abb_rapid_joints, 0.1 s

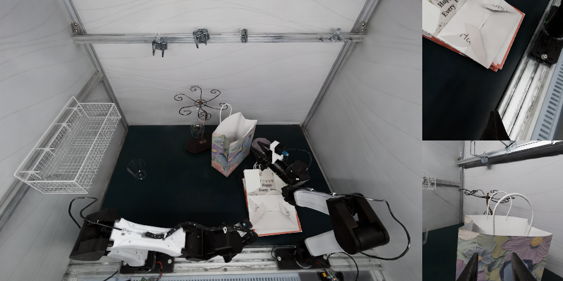R joints 12 84 28 70 -29 1, 367 -141 275, 73 65 22, 65 -75 10, 37. L joints -91 76 45 -19 -19 -21, 56 -39 128, 33 -60 -73, -88 -47 -1, 0. Camera -124 65 890, 65 -2 -76, -2 -100 1
T_ROB_R: MoveAbsJ [12.2,84.3,28.1,70.2,-28.8,1.2], vmax, fine, tool0;
T_ROB_R: g_MoveTo 37.2;
T_ROB_L: MoveAbsJ [-90.5,75.7,44.6,-19.4,-19.5,-20.7], vmax, fine, tool0;
T_ROB_L: g_MoveTo 0.0;

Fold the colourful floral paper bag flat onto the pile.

T_ROB_R: MoveAbsJ [12.2,85.1,29.3,71.5,-28.7,1.3], vmax, fine, tool0;
T_ROB_R: g_MoveTo 37.9;
T_ROB_L: MoveAbsJ [-90.6,74.9,44.8,-19.5,-19.5,-20.6], vmax, fine, tool0;
T_ROB_L: g_MoveTo 0.4;
